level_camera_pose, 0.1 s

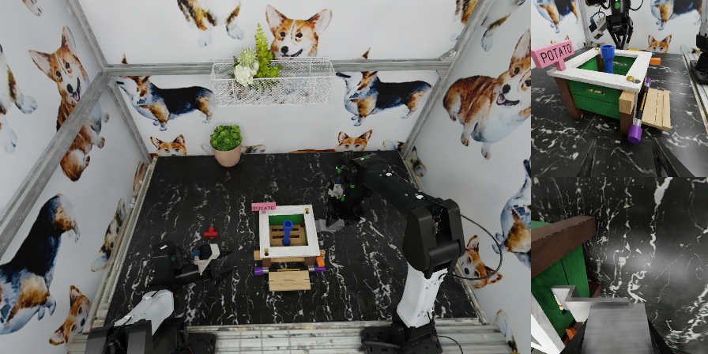R 213 773 450, -27 95 -17, 96 28 6, 46. L -113 767 328, 92 17 36, 37 1 -93, 51. Camera 891, -1 76 64, 100 1 0
R553693363473595483596528506046 L472692332592517536537501407051

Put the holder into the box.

R553697358475593473596527503000 L472692332592517536537500407051
